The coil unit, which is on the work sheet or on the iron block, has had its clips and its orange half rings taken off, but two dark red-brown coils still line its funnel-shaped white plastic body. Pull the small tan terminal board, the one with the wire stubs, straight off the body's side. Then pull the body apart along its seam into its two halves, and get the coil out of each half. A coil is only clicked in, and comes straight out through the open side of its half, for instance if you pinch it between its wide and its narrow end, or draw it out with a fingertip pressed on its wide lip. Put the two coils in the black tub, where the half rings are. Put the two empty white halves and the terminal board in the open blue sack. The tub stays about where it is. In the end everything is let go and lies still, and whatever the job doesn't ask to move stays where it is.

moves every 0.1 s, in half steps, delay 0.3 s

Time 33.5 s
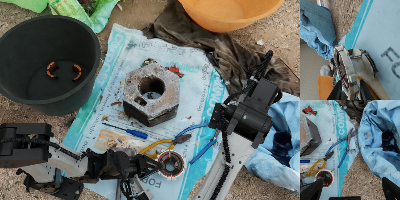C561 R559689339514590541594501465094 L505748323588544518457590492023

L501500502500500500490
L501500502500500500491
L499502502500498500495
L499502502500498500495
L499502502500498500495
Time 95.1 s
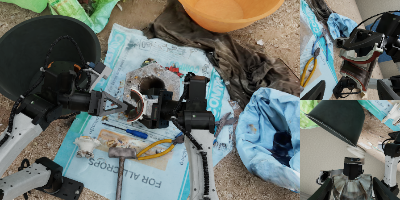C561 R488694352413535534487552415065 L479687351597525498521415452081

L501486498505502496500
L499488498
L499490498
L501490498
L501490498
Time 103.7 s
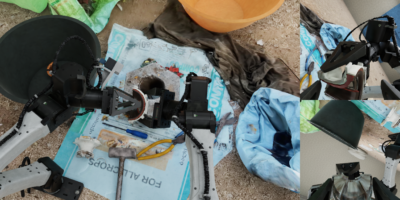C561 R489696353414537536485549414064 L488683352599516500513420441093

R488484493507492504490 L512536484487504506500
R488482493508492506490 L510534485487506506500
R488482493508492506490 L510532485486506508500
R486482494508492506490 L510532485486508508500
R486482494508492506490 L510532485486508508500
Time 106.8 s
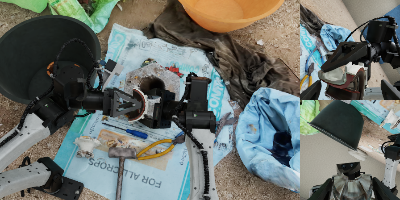C561 R490697353415539537484548414064 L489684352599515501513420441093

R488482493508492506490 L508526477483516505500
R488482493508492506490 L508526477483516505500
R486482494508492506490 L508526477483516505500
R486482494508492506490 L508526477483516505500
R488482493508492506490 L508526477483516505500
R486482494508492506490 L508526477483516505500
R486482494508492506490 L508526477483516505500
R486482494508492506490 L508526477483516505500
R486482494508492506490 L508526477483516505500
R488482493508492506490 L508526477483516505500
R488482493508492506490 L508526477483516505500
R486482494508492506490 L508526477483516505500
R486482494508492506490 L508526477483516505500
R486482494508492506490 L508526477483516505500
R488482493508492506490 L508526477483516505500
R488482493508492506490 L508526477483516505500
R486482494508492506490 L508526477483516505500
R486482494508492506490 L508526477483516505500
R486482494508492506490 L506528477483516507500
R488482493508492506490 L504530478483514507500
R488482493508492506490 L496528478485514506500
R486482494508492506490 L488526479485514506500
R486482494508492506490 L481528478483516507500
R488484495508492506490 L478530479483518507500
R496490499507498502490 L478530489485512506500
R516502512505508495490 L479526506487504506500
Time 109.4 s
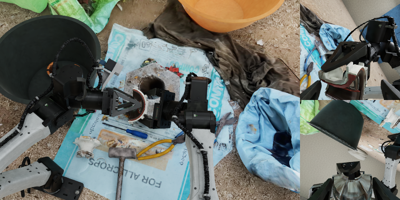C561 R489696353414537535485548414064 L488684352599515499511419442093

R519508517504512491490 L484524509490500507500
R521510517503514489490 L488522510491498507500
R522512519503514489490 L492520508493498506500
R522512519503514489490 L493518510493496506500
R522512519503514489490 L493518512493496506500
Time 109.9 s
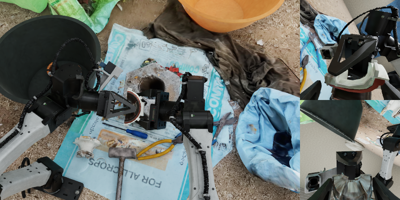C561 R485693350409531529489549414064 L486686349598515490507416446093

R522512519503514489490 L493518512493494506500
R522512519503514489490 L493518512495494505500
R522512519503514489490 L493518512495494505500
R522512519503514489490 L493518512495494505500
R522512519503514489490 L493518512495494505500
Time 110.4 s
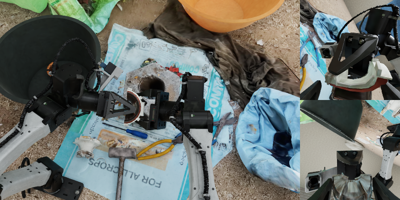C561 R485693350409530529489549414064 L486686349598515489506415447093

R519512515503514489490 L493518512495494505500
R516512514501512489490 L493518512495494505500
R513508509500508492490 L494516510495494505500
R510506506500506494490 L496512507497496505500
R507506504499506496490 L497508505
R507504504499506496490 L499506504
R507506504499506496490 L499504504
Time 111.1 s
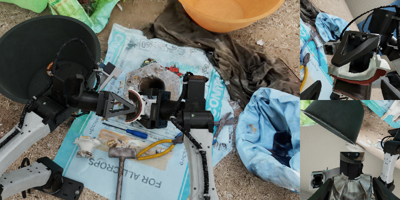C561 R486694352411533532488551415064 L485687349598516490508415448093

R507506504499506496490 L499502504
R507506504499506496490 L499502504
R507506504499506496490 L500502506
R507506504499506496490 L500502506
R507504502497506497490 L500500506
R504504501 L499500504
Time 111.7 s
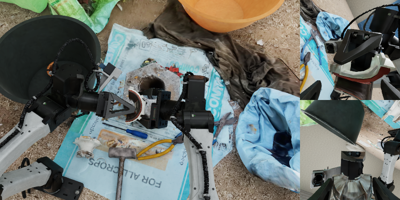C561 R486694352411533532488551415064 L485688349598517490509415449093

L499500504
L499500504
L499500504
L499498504
L501498504
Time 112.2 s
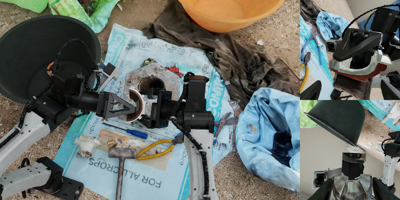C561 R487694353412534534488552416064 L485688349598517490509415449093

L501496504
L504496505
L509496504
L516498504
L522498504
L526496505
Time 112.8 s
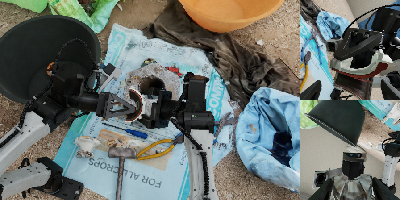C561 R487694353413534534487552415064 L485689349598517490510414449093

L523492506
L519488507503494497500
L513486509503494495500
L510486507503496495500
L508488508503496497500
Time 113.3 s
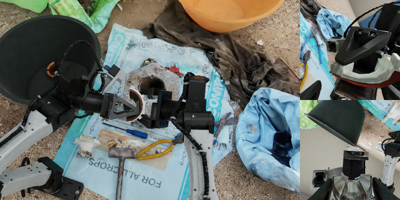C561 R487694352413534534487551415064 L488690349598519489511414450093

L508490506
L508490506503496497500
L508488506503496497500
L508488506503496497500
L507488504503496497500
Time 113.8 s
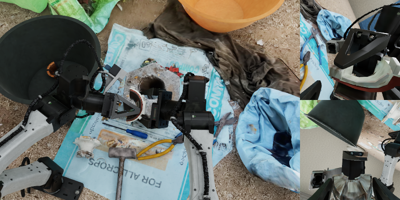C561 R487694352413535534487551415064 L488690349598519490511414450093

L507488504503498497500
L507488504
L507488504
L507488504503498497500
L505488505503498497500
L505488505
L505488505503498497500
L505488505503498497500
L505488505503498497500
L505488505
L505488503
L503488503
L502490501
L501490502
L501490502
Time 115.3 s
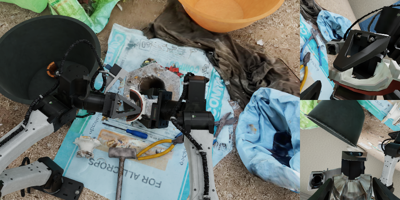C561 R487695353413535534487551415064 L489690350598518490511414450093

L501490502
L501492502
L501490502
L501490502
L501492502
L501490502
L501490502
L501488502505498496500
L499484502505496496500
L497478505509494493500
L495474504510494493500
L495474504512494492500
L494476500510496493500
L493478498509496493500
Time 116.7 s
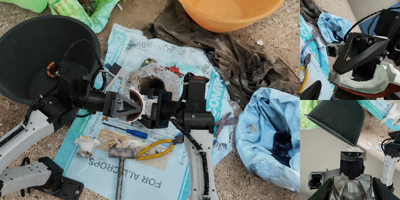C561 R487695352413535534487551415064 L489689351598518492511415449093

L493482496507498494500
L493484496507498496500
L495486495505498496500
L495488495505498496500
L495488495505498496500
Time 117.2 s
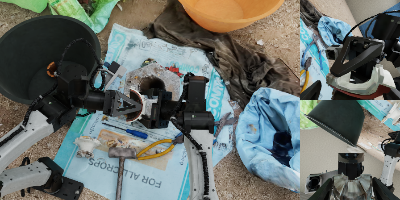C561 R487695352413535534487551415064 L489688352598516494511416447093

L494488493
L494488493
L494488493
L494488493
L494488493
L494488493
L494488493
L494488493
L494490493
L497496497
hold
L501504502
L501504502
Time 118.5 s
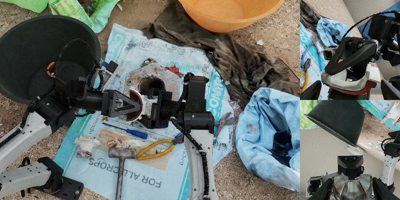C561 R487695352413535534487551415064 L489686351599515495509417445093

L501504502
L501504502
L501504502
L500504500
L500504500
L501504502
L501504502498500501495
L500504500498500501495
L500504500498500501492
L501506502498500501492
L501506502498500501492
L501506502501500502492
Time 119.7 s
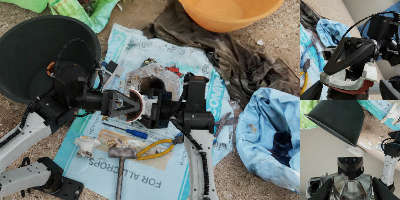C561 R487695352413535534487551415064 L489685351599514495509417445088

L501506502499500502492
L501506502499500502492
L500506500499500502492
L500506500499500502492
L500506500499500502492
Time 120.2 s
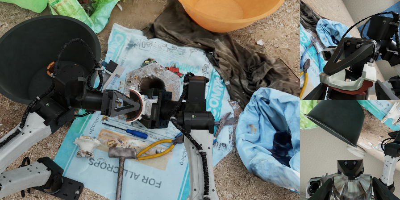C561 R487695352413535534487551415064 L489685351599514495509417445073

L500506500500502500492
L500504500500502500492
L500504500500502500495
L500504500500502500495
L500504500500502500506
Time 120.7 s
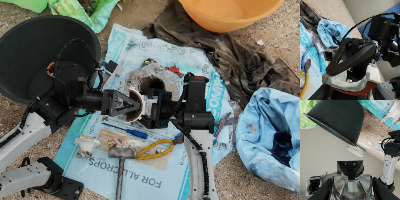C561 R487694352412534534487551415064 L489685351599514496510417445064

L500504500
L499504498
L501504498
L501504498
L501504498
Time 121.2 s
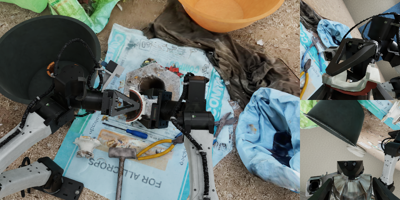C561 R487694352412534534487551415064 L489685351599514496510417445064

L501504498
L501504498
L501504498
L500504500
L499504498
L499504498
L501504498
L497508490499506502500
L496512485497510503500
L485516477497514503500
L475520472497518503500
L456526475497520503500
L440528478499520502500
L437514528507506502500
L441500571513494503500
R507512504508496492490 L450498624518482512500
R515530510514496482490 L455494658523474516500
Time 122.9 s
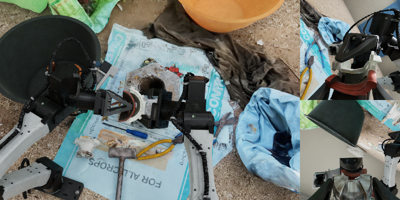C561 R487695352413535535487551415064 L482688352599515493508418444064

R536550523531492462490 L448502662526476520500
R555566539544488448490 L436514657527476523500
R570566536553480437490 L412526645528476532500
R574558527555474430490 L395534636527474538500
R569524501560468425490 L368546606525476553500
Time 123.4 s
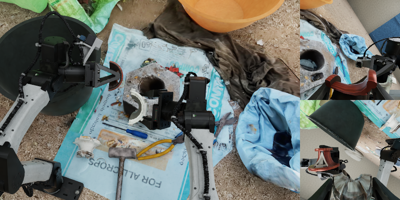C561 R490698354416540536493559420064 L471688382597522512524427437064

R564498482563462422490 L350558580521476567500
R562480470562458418490 L339566535515482581500
R564472461560456417490 L337576496505488592500
R570468460555454414490 L348590464490502598500
R574470460550452411490 L357602449479512602500
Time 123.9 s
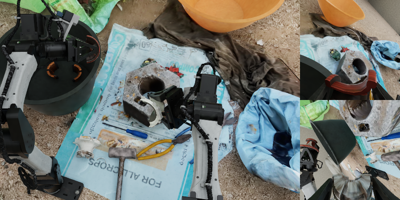C561 R504704359431558543531578445064 L447692409583542538555452432064

R587488471539450410490 L366620446465526597500
R596502479530448408490 L368632446454532594500
R611514487521444405490 L369640454443540585500
R622524497512440403490 L370642460437544580500
R640540504500436404490 L375642471437546565500
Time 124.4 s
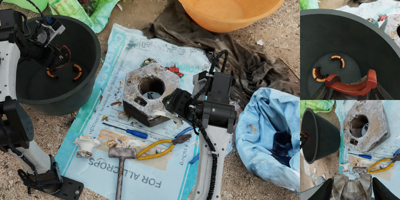C561 R517695355452572551577562484064 L420707409546580539572492431064

R652550507492434407490 L383642475437546557500
R664564506480434416490 L401634495451536541500
R667574503472432425490 L416626513467528530500
R667586494466434437490 L439612498476518517500
R665594487460434445490 L454600486481510507500
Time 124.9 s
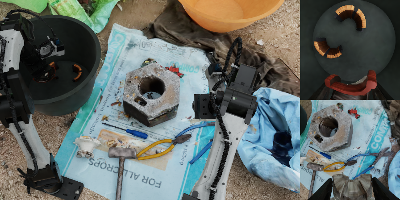C561 R542697358481586547598513516064 L398736410512599505554498416064

R664598485462434453490 L469580471480504504500
R667600488463436456490 L480572460477502500500
R661608473462438467490 L489554460477500498500
R657614466461438474490 L493540460479500498500
R641616460464448483490 L502518462482500495500
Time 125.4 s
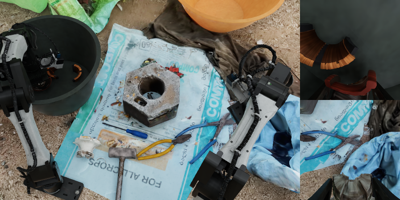C561 R573714359500597526587487548064 L389755412503600496547495412064

R629618457468456488490 L511508464483498492500
R597610462476470496490 L510508462481498493500
R571604465481480499490 L510508462481498493500
R553590473487486499490 L510506462481498493500
R543584477492490500490 L510508462481498493500
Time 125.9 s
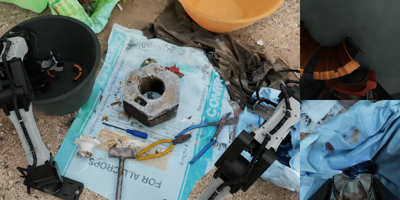C561 R599737352505600506569492571064 L388758412503600496547495412064

R537588475490492503490 L510508462481498493500
R536592471489494505490 L510506462481498493500
R527588472490496507490 L510508462481500493500
R520584469488496508490 L510508462481498493500
R509568473490498507490 L510508462481498493500
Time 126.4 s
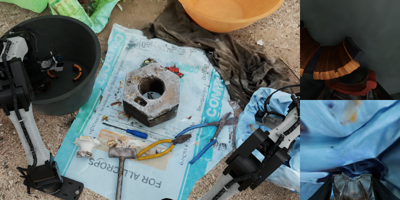C561 R610749348507600503566493575064 L388758412503600496547495412064

R502556477490498507490 L510506462481498493500
R496544478490498507490 L510508462481498493500
R495540481490496507490 L510508462481498493500
R490532486493498510490 L510508462481500493500
R485524490495498512490 L510508462481498493500
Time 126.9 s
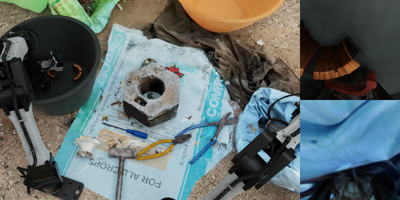C561 R614756346507600502566494575064 L388758412503600496547495412064

R485524490495498512490 L510508462481498493500
R485524490495498512490 L510506462481498493500
R485524490495498512490 L510508462481498493500
R485524490495498512490 L510508462481498493500
R485522490494498510490 L510508462481498493500
R487518491494500510490 L510508462481498493500
R487518491494500510490 L510506462481498493500
R487518491494500510490 L510506462481498493500
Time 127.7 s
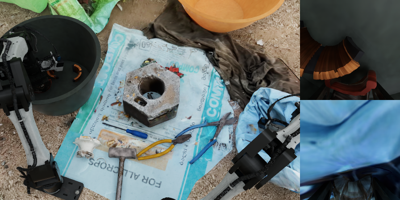C561 R614757346506600502565494576064 L388758412503600496547495412064

R487518491496500507490 L510506462481500493500
R487518491496500507490 L510506462481500493500
R487518491496500507490 L510506462481500493500
R487518491496500507490 L510506462481498493500
R487518491496500507490 L510506462481498493500
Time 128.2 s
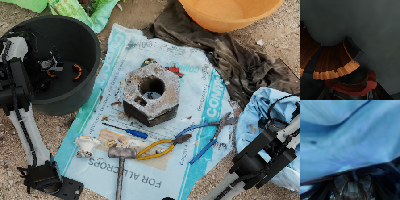C561 R614757346505600502565495576064 L388758412503600496547495412064

R487518491496500507490 L510506462481498493500
R487518491496500507490 L510506462481500493500
R487518491496500507514 L510506462481500493517
R487518491496500507514 L511506464481500493517
R487516491496500507513 L509506466483498492511
R495502495 L507506475488500493500
R502482499 L506508477488500495500
R502484499 L506506477488500495500
R495478495498500501500 L510500468483500492500
